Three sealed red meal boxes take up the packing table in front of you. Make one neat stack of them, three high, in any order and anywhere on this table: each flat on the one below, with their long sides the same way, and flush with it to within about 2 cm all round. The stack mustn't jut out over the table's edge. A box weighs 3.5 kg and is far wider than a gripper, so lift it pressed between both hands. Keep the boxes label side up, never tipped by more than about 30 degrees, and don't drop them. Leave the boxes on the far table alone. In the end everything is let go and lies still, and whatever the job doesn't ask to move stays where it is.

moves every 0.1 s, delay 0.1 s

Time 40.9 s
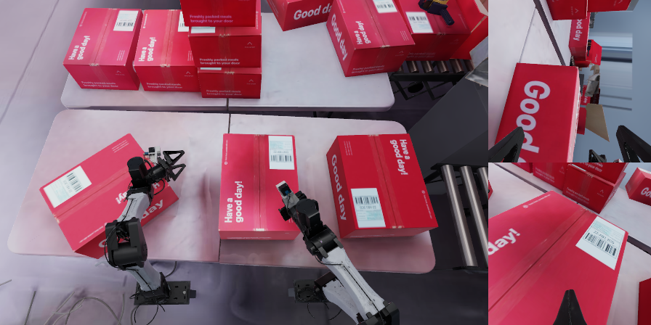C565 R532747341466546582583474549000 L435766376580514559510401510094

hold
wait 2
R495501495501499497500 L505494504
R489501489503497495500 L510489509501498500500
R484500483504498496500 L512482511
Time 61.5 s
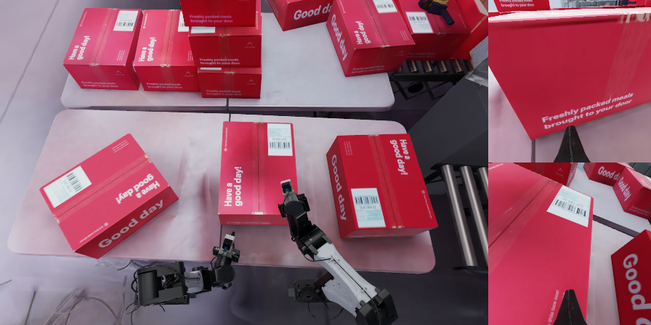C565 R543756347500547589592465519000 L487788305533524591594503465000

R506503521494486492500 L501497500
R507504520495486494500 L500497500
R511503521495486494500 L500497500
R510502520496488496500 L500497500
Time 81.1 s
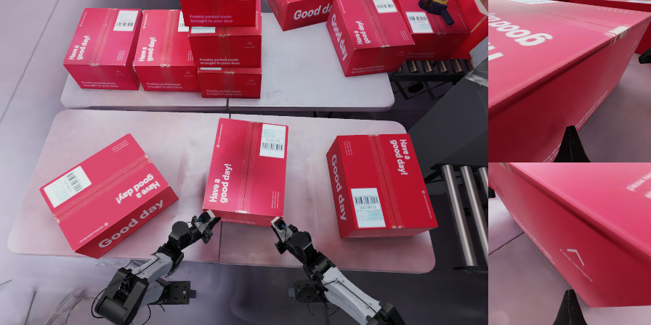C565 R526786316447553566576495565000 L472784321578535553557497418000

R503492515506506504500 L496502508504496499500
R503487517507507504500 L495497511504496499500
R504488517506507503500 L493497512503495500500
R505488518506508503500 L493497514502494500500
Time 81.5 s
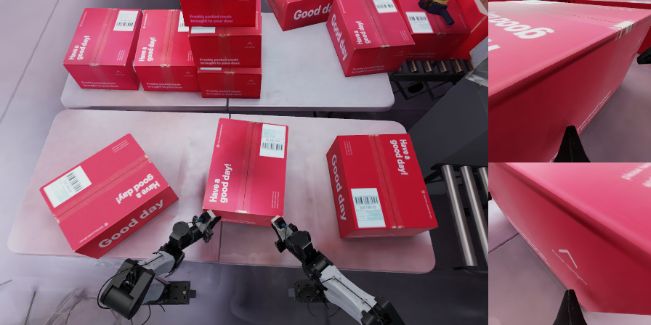C565 R527787318448551568577494563000 L473785322578532554557499418000

R505487519506508503500 L494496515502494500500
R506484519507509503500 L493495516503493501500
R507480519508509503500 L490495516503492501500
R510477521510511503500 L489492519504490500500
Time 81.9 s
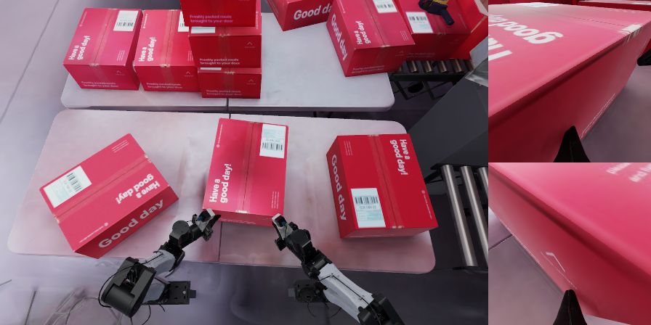C565 R528788320450552570579494561000 L472784323577532555558499419000

R513475524511513503500 L487490522506489500500
R515473527512515503500 L484487525507487500500
R518471530513517503500 L482485527508486500500
R518471533514517504500 L483486530508485499500
R518471537514517504500 L483486534509484498500
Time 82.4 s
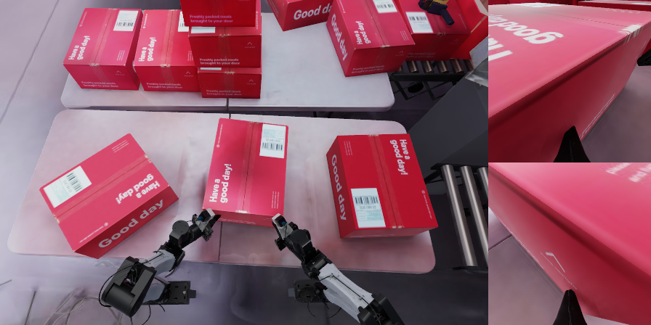C565 R528788320450552570579494561000 L472784324577531555558499419000

R518471540515517505500 L483486537510484497500
R518469541516517505500 L483486538509483497500
R518467542517517505500 L482485539509483496500
R519468541517517505500 L481485538509483496500
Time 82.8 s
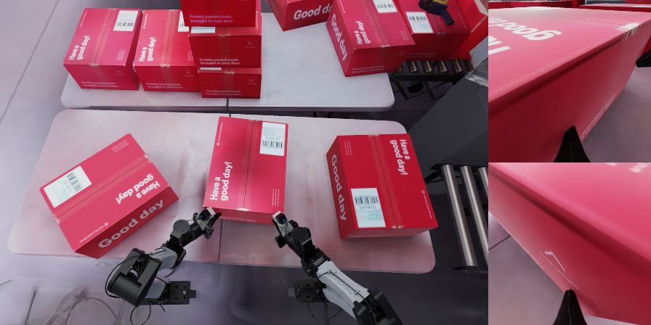C565 R528788323451551571580495560000 L473785326578528556559500419000

R519468543518516505500 L481485540509483495500
R519467545518516506500 L481485542509482495500
R520467547519516506500 L481485544509482495500
R500500500500500500500 L500500500500500500500
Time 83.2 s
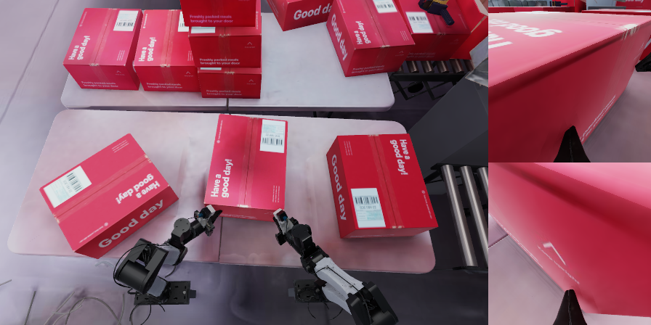C565 R529790326451550571581495559000 L474786329578524557559500419000

R500500500500500500500 L500500500500500500500
R501497497 L498500498
R502495502 L497503499
R502497502 L497504499
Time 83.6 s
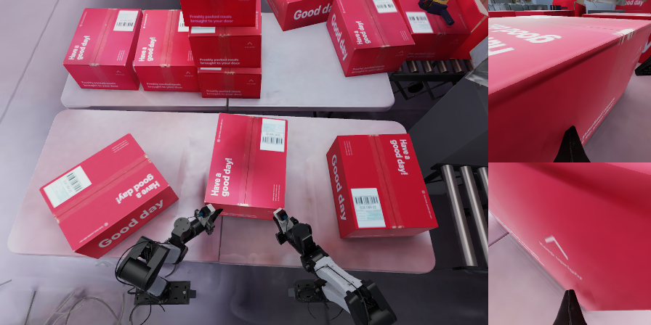C565 R529791326451551570580496559000 L474785330578523558559501419000

R502496503 L497504499
R501495503502502500500 L497504499
R501495503502502500500 L497504499
R501495503503502500500 L497504499
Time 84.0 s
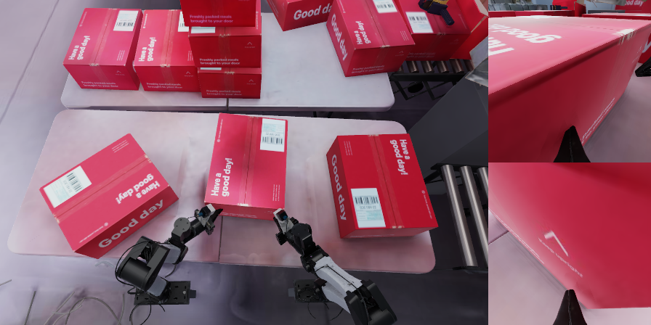C565 R529792326451552570580496559000 L474785330578523558559501419000

R501494504503502501500 L497504499
R501493504503502501500 L497504499
R501494504503502501500 L497504499
R499481500504500501500 L499492493499500500500
R498469496505499501500 L501480489
R499462492504498501500 L505469484501502499500
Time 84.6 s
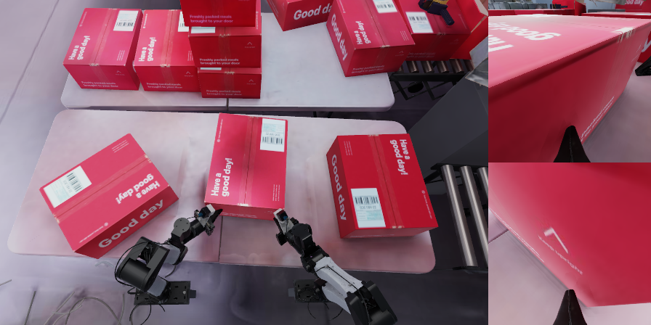C565 R530791325451552570580496559000 L474784329578523558559501419000

R500463490502498500500 L508468481502503499500
R507475490497499498500 L514478478501506499500
R511485489493499496500 L518484478501506499500
R510492491493500496500 L514492484499505500500
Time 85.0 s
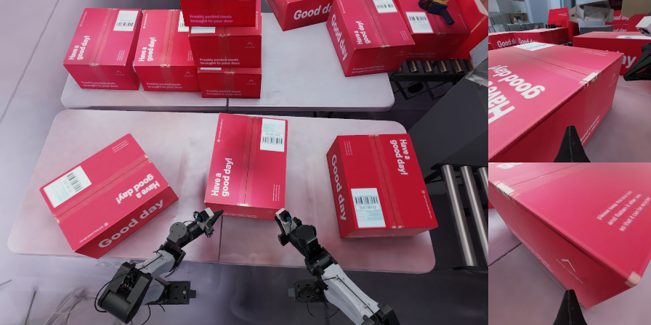C565 R529778323448548571579496561000 L476770323582513555555506417000

R512492493493501497500 L516487484502505499500
R513490494492501498500 L517480484505505497500
R514487496493502499500 L519477484507506496500
R515482497495503500500 L520471482509506495500
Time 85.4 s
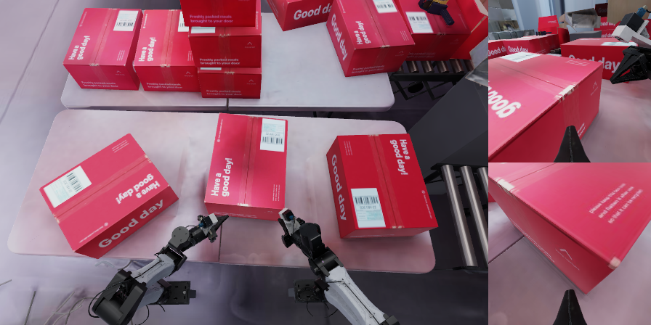C565 R533776321450555567580499560000 L482765317587510549548508413000

R516483496495503500500 L519465482511506493500
R517484497495504500500 L519461481512506492500
R519482499497506500500 L517456480514506490500
R521481499498508500500 L517454479514506489500
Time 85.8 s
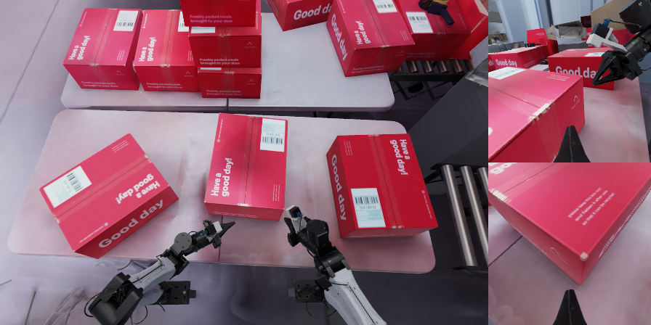C565 R538771320453558566583503556000 L488760310591503541541512409000

R522481500499509500500 L515453479514505489500
R527478502500511499500 L514451477514505488500
R531477503500514499500 L512450475513505487500
R528479502501513499500 L510456479511504488500
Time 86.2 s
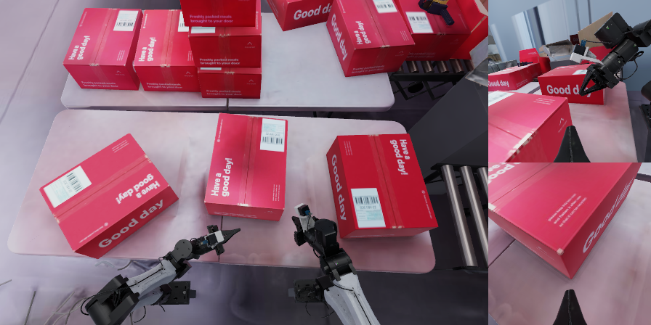C565 R546766321459560569588504548000 L492750302594490533534518408000

R533478501502516498500 L510458483509502488500
R539477499502519497500 L510460486508500487500
R545473498502522497500 L511467495504496488500
R546472495502523497500 L512475506500492490500
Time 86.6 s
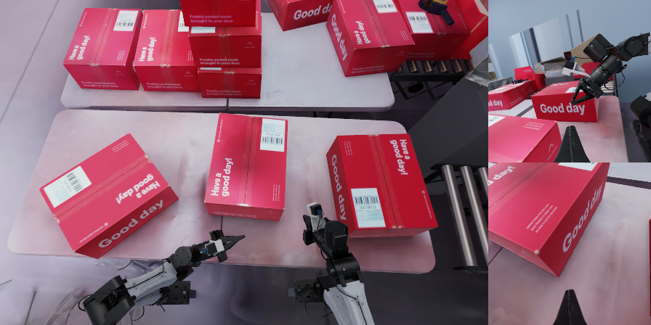C565 R556759320471559576594502535000 L496742295594478526531521407000

R534480494501517498500 L508484512498491493500
R533483490501517498500 L509493521495487495500
R535482487501518498500 L509500527492484495500
R530483489501516498500 L509501524493486496500
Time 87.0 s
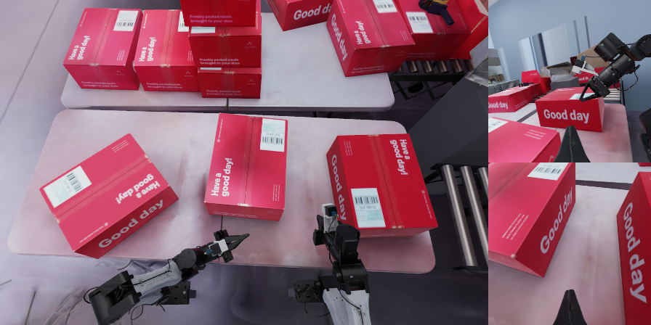C565 R567753318485559580598500518000 L500740297591475533538518409000

R531479486502517497500 L508506528492484497500
R533480483501519497500 L507508530491482496500
R528483485502516498500 L506505525492485496500
R531482481502518497500 L506511525491483497500
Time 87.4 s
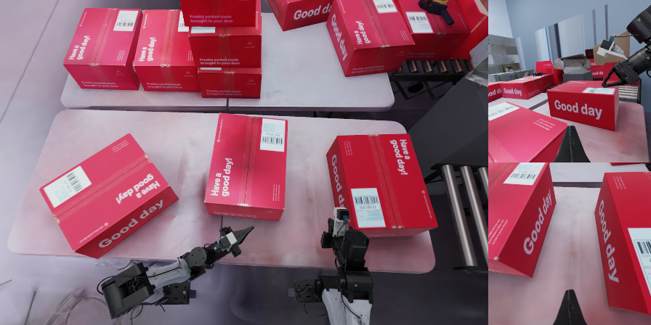C565 R575748314499558581600498502000 L504745304585480548551512414000

R531483476502519497500 L504514526491481496500
R526485480502516498500 L504510521493485497500
R517488486502511498500 L503517522492483498500
R508495494501506499500 L501518522492481497500
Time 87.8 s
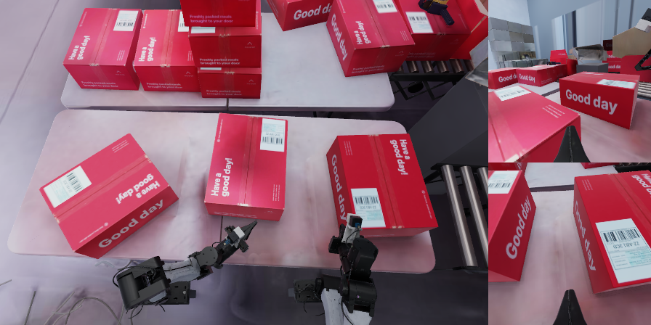C565 R583743309513557581599496487000 L506752309578485561563506422000

R505496497501504499500 L503527522491478498500
R504494498502503499500 L502534521490476499500
R504493499502503499500 L496535518491475499500
R504493499502503499500 L493534516492474499500
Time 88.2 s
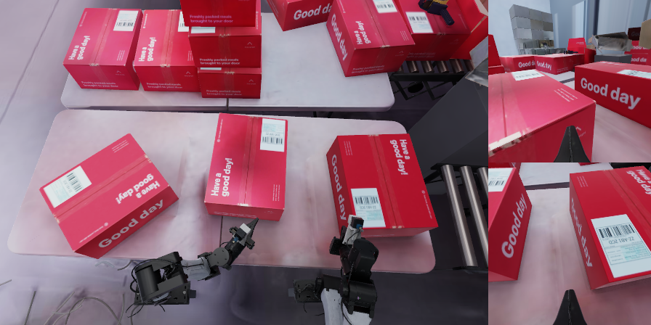C565 R584744307515559580599496485000 L509762314565494576576503435000

R504492499503503499500 L490535512493473499500
R504492500503503499500 L488537509494473499500
R504493500503502499500 L486536505495474500500
R504492500503502499500 L484533502496477500500
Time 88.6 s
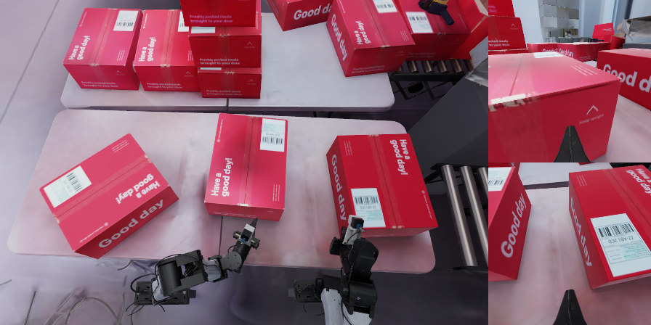C565 R584744307515559579599496484000 L509775316546501589589502454000

R503493500503502499500 L485526501497479499500
R503493500503502499500 L489515500498485498500
R503493500503502499500 L491512499499488498500
R503493500503502499500 L492512497499490499500
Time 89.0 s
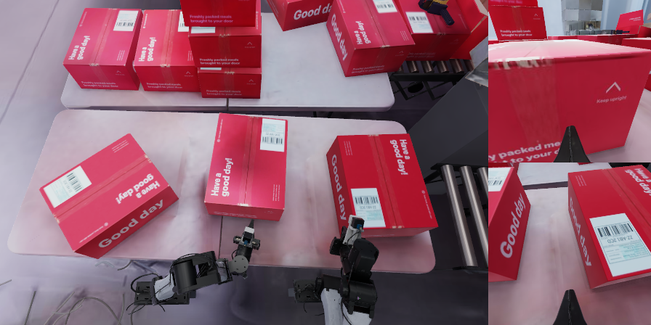C565 R584744307516559579599496484000 L506783316530504595595503470000

R503493500503502499500 L493515497499490500500
R503492500503502499500 L495515496498492501500
R503493500503502499500 L496512497499492500500
R503493500503502499500 L496512497499493500500
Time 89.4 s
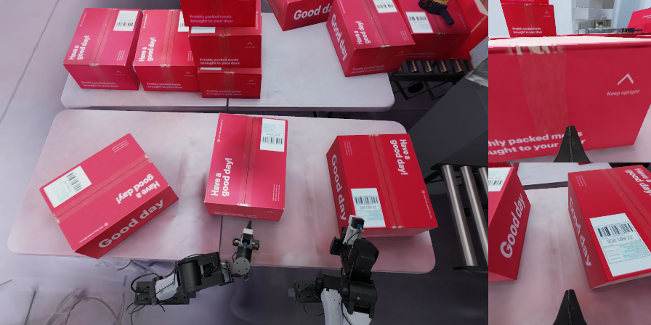C565 R584744307516559579599496484000 L504786315523504597597503477000

R503493500503502499500 L497514496499494501500
R503492500503502499500 L496514496499494502500
R503493500503502499500 L498510496499495501500
R503493500503502499500 L499507497499496500500
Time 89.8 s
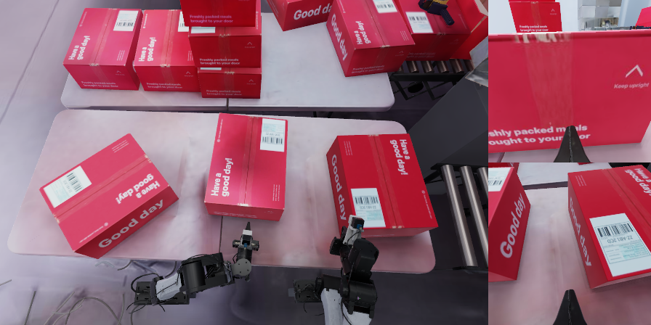C565 R584744307516559579599496484000 L503788314518505598598504482000

R502493500503501499500 L500505498
R503493500503502499500 L501506498
R502493500503501499500 L502506498
R502493500503501499500 L502506498
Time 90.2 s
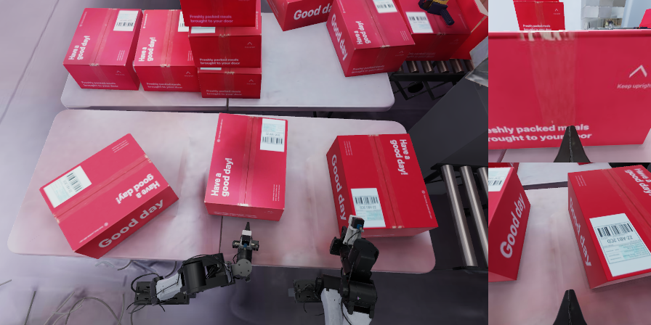C565 R584744307516559579599496484000 L502788314516505599599502484000

R502493500503501499500 L502506498
R502493500503501499500 L502506498
R502493500503501499500 L501506498499499503500
R502493500503501499500 L500506499499500503500
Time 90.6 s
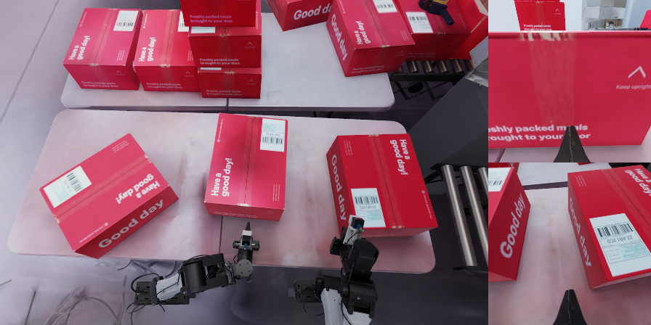C565 R584744307516559580599496484000 L503788314515505599599501485000

R502494501 L500505499
R502496501 L500505499
R501497501 L500505499
R501497502 L500505499
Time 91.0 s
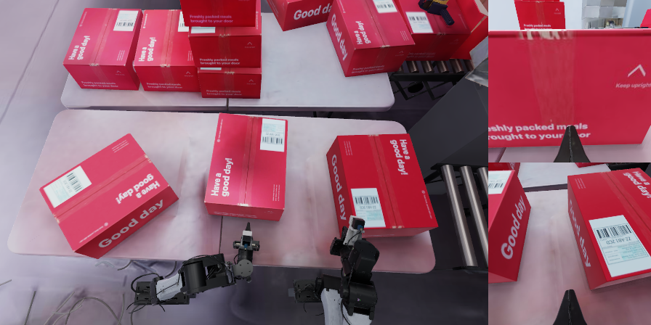C565 R585743307516558580598496483000 L503789314515505599599502485000

R501497502 L500505499
R502497501 L500505499
R502497501 L500504499
R501497502 L500503500
R501497502
R501497501
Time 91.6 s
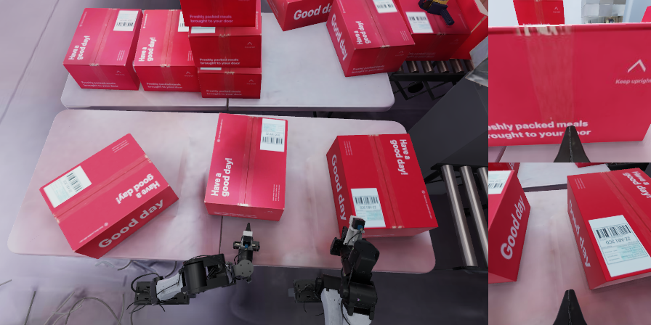C565 R585743307516558580598496483000 L503790314515506599599504485000

R501497501
R501497502
R502497502
R501497501
R501497502
R501497502
R501497501 L500500508500497500500
R500497502 L501500516500495500500
R501497502 L502500523500494500500
R502497501 L499500527500492500500
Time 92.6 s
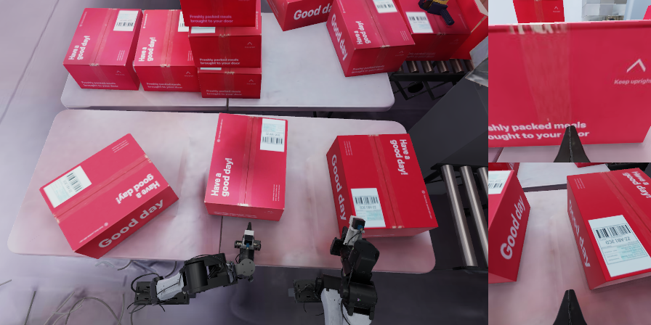C565 R585743307516558580598496483000 L504790316514506599599503486000

R501497501 L497500524500493500500
R501497502 L497499519500495500500
R500497502 L496498516500496500500
R501497502 L496497516501496499500
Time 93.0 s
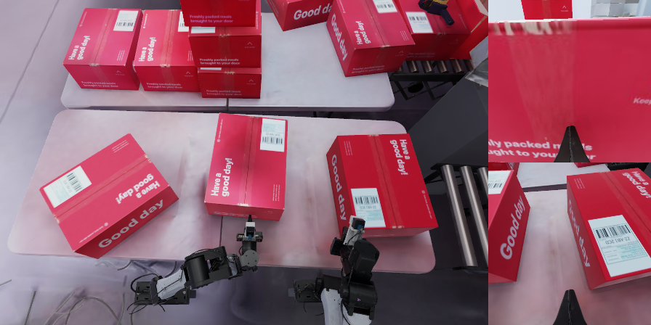C565 R585743307516558580598496483000 L504790323507505600600503493000

R501497502 L496495517501496498500
R501497501 L495493516502497497500
R501497502 L493490518502497496500
R501497502 L491488522502496495500
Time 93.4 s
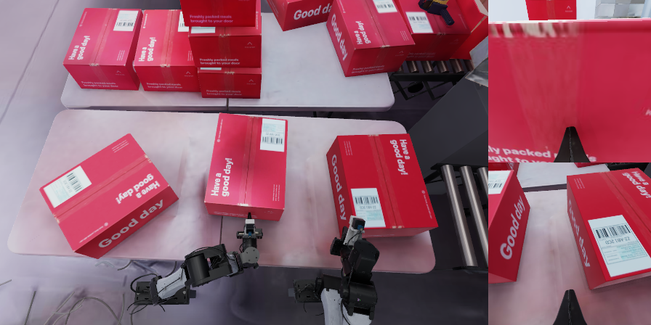C565 R585743307516558580598496483000 L504789325504505600600502496000

R501497501 L492488527503495496500
R501497502 L493488532503494496500
R501497502 L494488536504494496500
R501497502 L494488540504494496500
R501497502 L494488543504495497500
R501497502 L493488545504495497500
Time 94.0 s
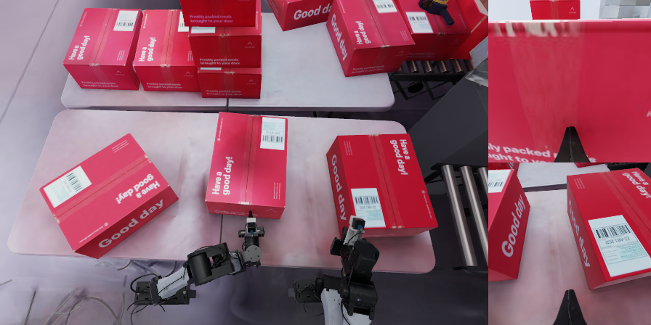C565 R585743307516558580598496483000 L505790327500504600600501500000

R501497502 L492488546504495498500
R501497501 L491487547504495498500
R501497501 L500500500500500500500
R501498501 L500500500500500500500
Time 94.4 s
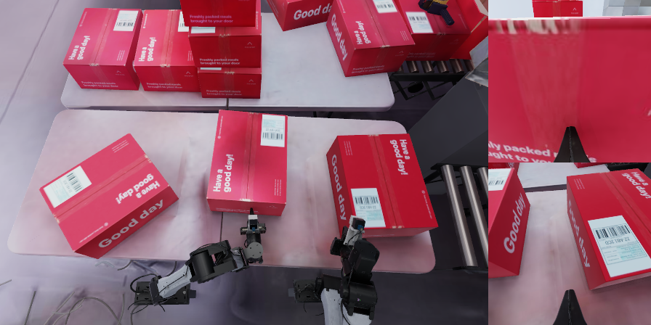C565 R585743307517557580598496483000 L507790330497503600600501503000

R501498501 L497500499
R501498501 L497499501
R501498501 L498499500
R501498501 L499498500
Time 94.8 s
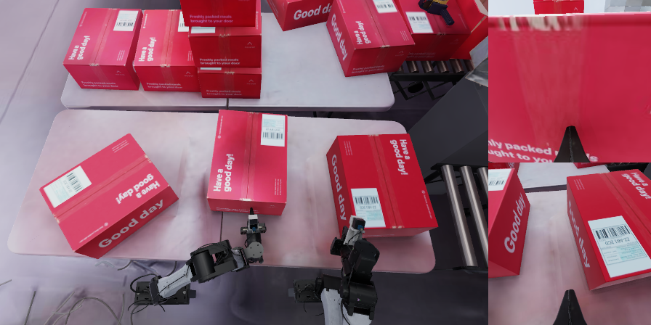C565 R585743307517557580598496483000 L506790330497503600600501503000

R501498501 L499498501
R501498501 L495496500500500499500
L491494501500499499500
L489492503501498499500
L490488505502498498500
L490484506502497497500
L490483506502497497500
